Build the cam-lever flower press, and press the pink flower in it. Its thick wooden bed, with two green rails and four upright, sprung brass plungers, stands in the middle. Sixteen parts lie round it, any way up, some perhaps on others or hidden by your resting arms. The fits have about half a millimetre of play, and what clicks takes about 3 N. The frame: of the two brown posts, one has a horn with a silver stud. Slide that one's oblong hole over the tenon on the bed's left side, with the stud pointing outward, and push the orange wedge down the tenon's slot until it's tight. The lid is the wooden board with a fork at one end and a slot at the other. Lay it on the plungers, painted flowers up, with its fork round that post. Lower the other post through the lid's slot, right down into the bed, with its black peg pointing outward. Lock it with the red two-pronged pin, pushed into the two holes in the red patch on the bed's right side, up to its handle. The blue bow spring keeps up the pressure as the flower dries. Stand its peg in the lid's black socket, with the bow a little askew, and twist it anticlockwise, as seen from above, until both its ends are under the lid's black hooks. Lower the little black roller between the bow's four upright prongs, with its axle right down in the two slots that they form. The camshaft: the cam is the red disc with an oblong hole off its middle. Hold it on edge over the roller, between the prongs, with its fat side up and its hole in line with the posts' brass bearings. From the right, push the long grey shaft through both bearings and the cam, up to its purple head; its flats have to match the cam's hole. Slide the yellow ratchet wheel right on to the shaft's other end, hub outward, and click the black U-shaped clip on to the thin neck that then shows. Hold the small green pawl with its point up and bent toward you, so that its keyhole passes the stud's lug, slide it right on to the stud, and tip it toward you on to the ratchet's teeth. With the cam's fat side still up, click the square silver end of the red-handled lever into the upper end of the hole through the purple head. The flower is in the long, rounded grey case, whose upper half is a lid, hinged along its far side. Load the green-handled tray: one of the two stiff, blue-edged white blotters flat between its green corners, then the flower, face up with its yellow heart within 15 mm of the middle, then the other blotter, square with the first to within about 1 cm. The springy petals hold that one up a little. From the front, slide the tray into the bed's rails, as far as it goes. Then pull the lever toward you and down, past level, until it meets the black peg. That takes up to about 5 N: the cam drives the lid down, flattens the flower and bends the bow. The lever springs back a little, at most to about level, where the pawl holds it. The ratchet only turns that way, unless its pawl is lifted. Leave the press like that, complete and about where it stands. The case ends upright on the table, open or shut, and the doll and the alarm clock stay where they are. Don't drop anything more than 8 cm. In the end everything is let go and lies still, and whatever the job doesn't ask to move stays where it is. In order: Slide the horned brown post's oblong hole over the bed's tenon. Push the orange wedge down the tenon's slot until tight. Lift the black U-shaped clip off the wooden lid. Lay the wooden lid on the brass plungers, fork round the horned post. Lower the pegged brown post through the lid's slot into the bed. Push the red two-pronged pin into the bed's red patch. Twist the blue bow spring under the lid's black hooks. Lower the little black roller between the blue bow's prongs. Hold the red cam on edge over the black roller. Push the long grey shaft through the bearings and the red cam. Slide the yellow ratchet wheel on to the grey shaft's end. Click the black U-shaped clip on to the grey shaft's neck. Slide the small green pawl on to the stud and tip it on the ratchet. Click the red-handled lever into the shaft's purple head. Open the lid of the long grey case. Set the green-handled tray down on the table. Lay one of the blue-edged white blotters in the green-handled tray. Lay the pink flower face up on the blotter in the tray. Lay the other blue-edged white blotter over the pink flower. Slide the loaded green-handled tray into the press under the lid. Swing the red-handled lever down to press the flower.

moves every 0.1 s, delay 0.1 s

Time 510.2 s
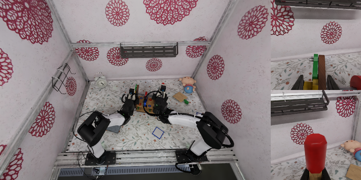C550 R545654384528496596596508473014 L497668389521501598598499479034

R494524497492498492490
R496523498493498493490
R498519499494499494490
R499514500496499496490
R498508501
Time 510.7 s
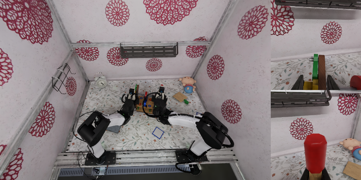C550 R544658382527500596596501473014 L497668389521501598598499479034

R498506501
R498506501
R499506500
R499506500
R499505501
R499505501
R499505500
R500507502
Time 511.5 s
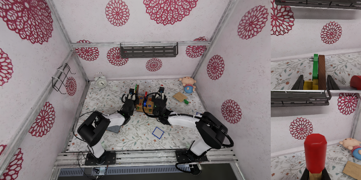C550 R544658382527499596596502473014 L497668389521501598598499479034

R501509504498498498490
R502510505498498498490
R502513505497498498490
R500516506496496497490
R500519506495496497490
R501514505497497498490
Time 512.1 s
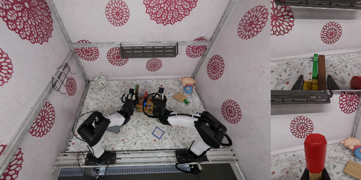C550 R544664384524502597597499476014 L497668389521501598598499479034

R502501502
R502503502
R502505502
R502505502
R502506501
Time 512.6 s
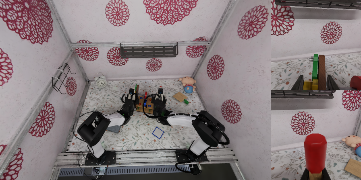C550 R544665384524502597597499477014 L497668389521501598598499479034

R502507501499500498490
R502506501
R503506501
R503506501
R503506501
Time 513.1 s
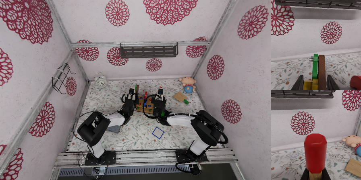C550 R544666384523502597597500477014 L497668389521501598598499479034

R502506501
R502506501
R502506501
R503506501
R503506501498500498490
R501504500
R500503499
R500501498499500499490
R501500499
R501498499499501500490
R501497498
R501497498
R501496498
R503497500
R505499502500502500490
R505499502
R506501503
R507502503498503499490
R506502503498502499490
R505502502
R505501502
R505501502
R505501502
R505501502
R505501502
R505501502
R502498500500501500490 L488499508499498502500
R500496499502501501490 L475498515497496504500
R500496499501501501526 L463497520495495506500
R502497500501501501526 L458493521494494507500
R502496500501501501521 L461488519495496507500
R502490500503501502500 L477490512496499505500
